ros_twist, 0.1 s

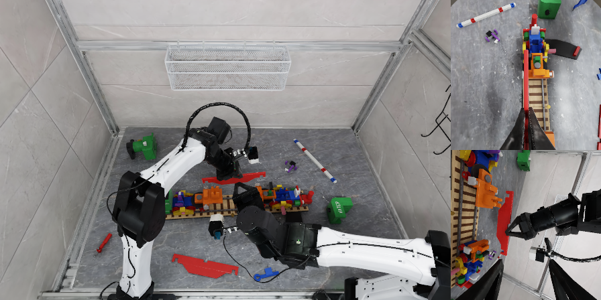R 237 14 262, 89 29 -34, 27 27 93, 64. L 371 11 165, 4 -59 -81, -100 -6 -1, 6. Camera -120 65 888, 64 -1 -77, 0 -100 1

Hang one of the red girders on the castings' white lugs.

right_twist: {linear: {x: 0.000, y: 0.000, z: 0.000}, angular: {x: 0.00, y: 0.00, z: 0.00}}
right_gripper: {position: 0.065}
left_twist: {linear: {x: 0.002, y: 0.002, z: -0.019}, angular: {x: 0.00, y: -0.03, z: -0.02}}
left_gripper: {position: 0.000}
